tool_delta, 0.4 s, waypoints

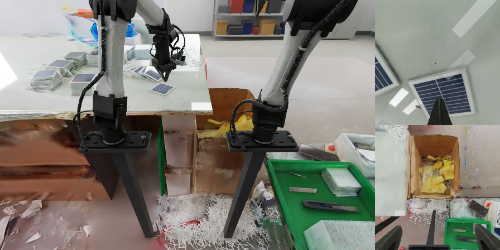R 273 101 686, 0 88 47, 100 -1 2, 92. L -104 381 792, 0 99 12, 66 9 -75, 0. Camera 1205, 0 64 77, 100 0 0

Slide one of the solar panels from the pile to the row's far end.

R500500500500500500501 L514523511499495493500
